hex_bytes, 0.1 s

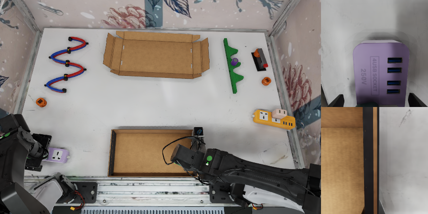R 147 819 139, 0 94 34, 100 0 0, 8. L -422 818 143, -21 98 2, 13 0 99, 77. Camera 847, 2 92 38, 100 -2 0

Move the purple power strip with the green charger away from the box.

800800800800800800FBC80080080080080080026F
